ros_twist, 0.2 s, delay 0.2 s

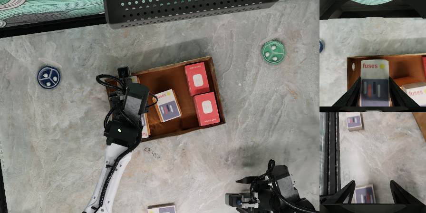R 160 -175 69, 6 57 -82, 99 -14 -3, 77. L 513 113 91, 53 2 -85, 3 -100 0, 57. Camera 406 35 1273, 4 -1 -100, -14 -99 0

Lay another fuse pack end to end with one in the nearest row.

right_twist: {linear: {x: 0.074, y: 0.066, z: 0.037}, angular: {x: 0.05, y: -0.01, z: -0.42}}
right_gripper: {position: 0.078}
left_twist: {linear: {x: -0.100, y: 0.024, z: 0.067}, angular: {x: -0.04, y: -0.12, z: -0.09}}
left_gripper: {position: 0.044}
